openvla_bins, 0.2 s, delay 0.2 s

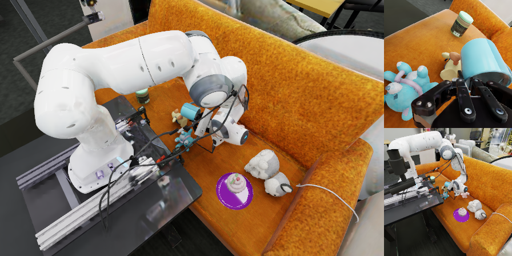R 2 -44 1164, -66 -25 71, 42 -91 7, 11. Camera 1056, 0 -56 -83

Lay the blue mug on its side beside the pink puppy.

141 143 124 116 129 169 0
